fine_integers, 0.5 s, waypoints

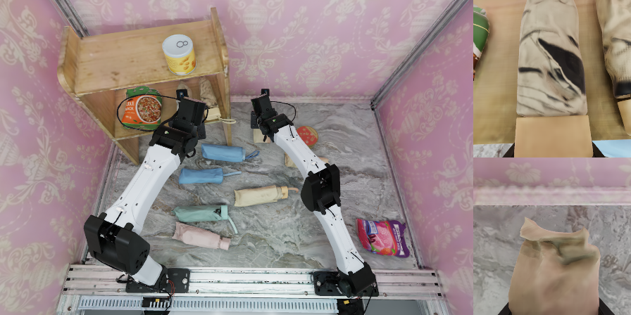R 613 -47 66, 69 0 -73, 1 -100 0, 53. L 461 214 233, 69 18 -70, 19 -98 -6, 51. Camera 29 52 894, 43 0 -90, 1 -100 0
61278,-4705,6553,-29185,-107,-11572,5264,46142,21439,23297,-27766,-2319,-11495,5121

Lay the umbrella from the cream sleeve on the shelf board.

60480,-5039,1769,-29710,-24,-10392,7214,48327,19984,22312,-28159,-1767,-12433,6175
